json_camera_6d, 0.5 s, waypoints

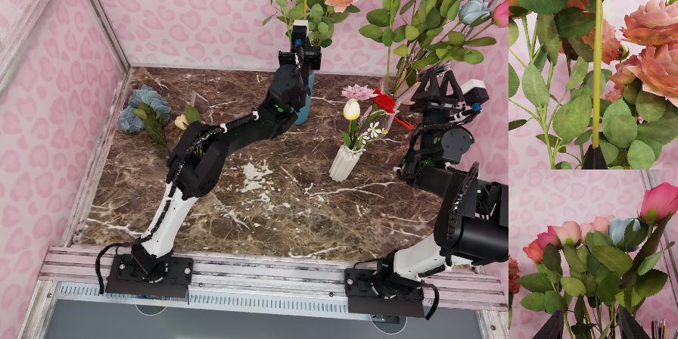R 434 -221 716, 8 -100 0, 97 8 23, 47. L 123 -345 756, 15 -98 12, 98 12 -17, 0. Camera 871, 0 -46 -89
{"right": {"position": [0.434, -0.221, 0.716], "rotation": [0.230, 0.019, -0.973, 0.970, 0.080, 0.231], "gripper": 0.047}, "left": {"position": [0.123, -0.345, 0.756], "rotation": [-0.157, -0.141, -0.977, 0.977, 0.124, -0.175], "gripper": 0.000}}

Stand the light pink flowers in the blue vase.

{"right": {"position": [0.434, -0.221, 0.716], "rotation": [0.230, 0.019, -0.973, 0.970, 0.080, 0.231], "gripper": 0.046}, "left": {"position": [0.122, -0.315, 0.821], "rotation": [-0.240, -0.101, -0.965, 0.957, 0.140, -0.253], "gripper": 0.000}}
